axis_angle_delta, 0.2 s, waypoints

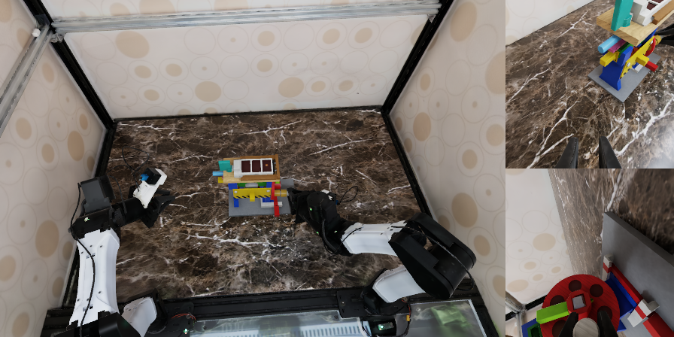R 324 -107 87, 83 36 -43, -48 5 -88, 15. L 278 253 201, 57 -63 -53, -74 -67 0, 19. Camera -113 46 927, 54 -4 -84, -7 -100 0

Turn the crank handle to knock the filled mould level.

right position: -0.6 1.6 0.3; rotation: 0.13 0.09 0.99 4.4; gripper: 1.3
left position: 0.0 0.0 0.0; gripper: 1.9
